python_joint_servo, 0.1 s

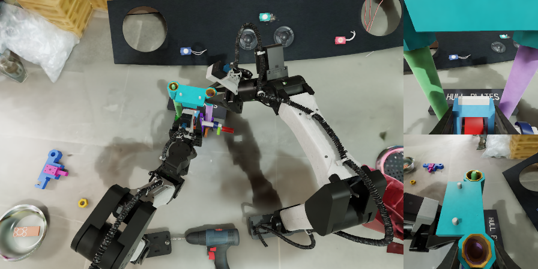R joints 6 95 81 -39 -52 -46, 386 -55 248, 28 82 -50, 94 -33 -2, 35. L joints -38 100 29 61 -18 -3, 374 8 142, 93 -32 -16, -33 -94 -1, 44. Camera 87 17 829, 30 -5 -95, -15 -99 0
right.servo_j([0.108, 1.664, 1.412, -0.681, -0.904, -0.801])
right.gripper.move(0.035)
left.servo_j([-0.657, 1.739, 0.506, 1.063, -0.320, -0.047])
left.gripper.move(0.044)

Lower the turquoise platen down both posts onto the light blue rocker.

right.servo_j([0.102, 1.673, 1.372, -0.630, -0.907, -0.810])
right.gripper.move(0.000)
left.gripper.move(0.000)
